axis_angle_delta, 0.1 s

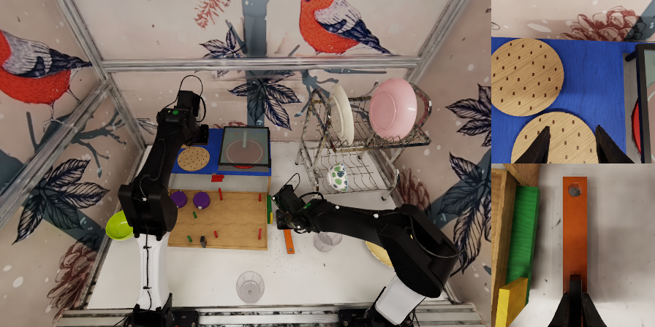R 316 -86 36, 42 6 -90, 6 -100 -4, 10. L 553 237 223, 55 0 -83, -2 -100 -1, 44. Camera -48 61 797, 64 0 -77, -1 -100 -1

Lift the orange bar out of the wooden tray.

right position: -0.4 -0.8 -1.4; rotation: -0.83 0.39 -0.39 3.0; gripper: 0.0
left position: 0.0 0.0 0.0; gripper: 4.4
